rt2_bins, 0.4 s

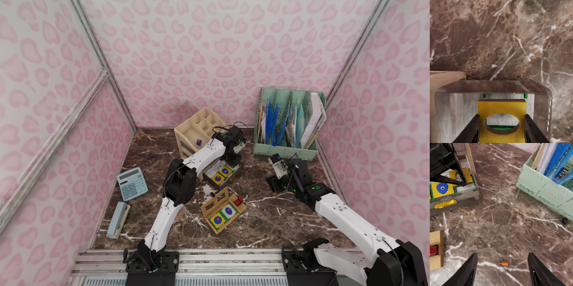R 301 -198 152, 67 23 -71, 41 -91 9, 63. L 429 -27 83, 24 -23 -94, -68 -73 0, 49. Camera -117 55 887, 64 1 -77, 0 -100 -1

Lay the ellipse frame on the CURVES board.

0 128 128 128 128 128 128 85 128 128 124 128 128 128 153
